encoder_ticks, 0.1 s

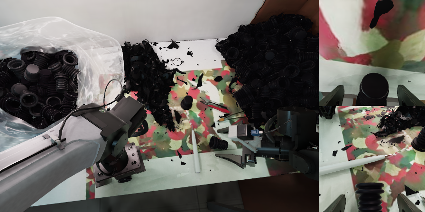R joints 4 92 20 14 -54 -53, 241 -159 20, 25 82 -51, 96 -30 0, 69. L joints -38 105 61 -57 13 -51, 182 118 18, -28 -7 -96, 23 -97 0, 70. Camera 148 48 541, 39 -7 -92, -9 -100 4
2091,3098,2271,2207,1437,1446,69,1610,3238,2743,1402,2195,1473,70

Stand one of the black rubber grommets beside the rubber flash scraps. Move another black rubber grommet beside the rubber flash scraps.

2091,3090,2274,2200,1437,1447,70,1608,3235,2751,1394,2191,1465,70
